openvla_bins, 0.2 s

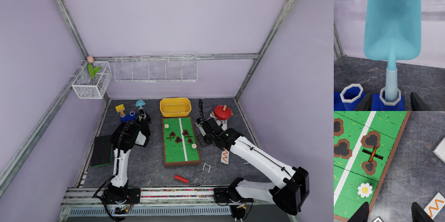R 209 156 794, -11 17 98, 90 -40 17, 50. L -184 14 1005, -27 -73 63, 96 -20 18, 47. Camera 877, -1 -64 -77

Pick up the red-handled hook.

114 146 123 121 118 113 137 128 128 128 128 128 128 133
